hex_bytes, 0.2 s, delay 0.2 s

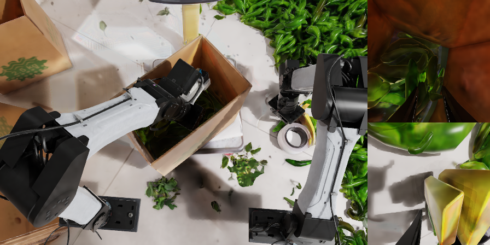R 321 888 279, 20 97 -13, 58 -22 -79, 29. L 3 694 225, 38 92 11, 79 -26 -56, 46. Camera 905, -4 96 29, 100 4 0

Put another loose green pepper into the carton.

7FE80D80A7EF80E807D3980981166B82B824858925
